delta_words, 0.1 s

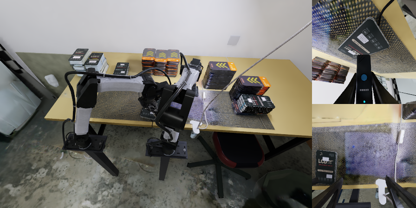R 166 589 553, 3 93 35, 99 1 -12, 91. L -50 632 527, -13 88 46, -83 16 -54, 31. Camera 737, 0 78 63, 100 0 0

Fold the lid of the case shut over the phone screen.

R open 1 L left 2 up 10 away 1 tipaway 1 tipright 1 close 7
